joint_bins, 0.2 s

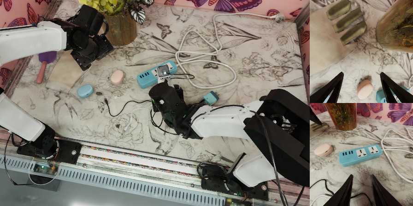R joints 59 90 31 20 32 20, 260 -34 62, 79 30 -54, 38 -92 4, 43. L joints -18 92 57 -33 -11 -60, 348 223 72, 43 5 -90, 64 -72 26, 85. Camera -102 -69 700, 43 7 -90, 17 -98 0

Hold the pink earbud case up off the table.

140 138 141 123 129 132 117 129 135 139 114 139 114 228
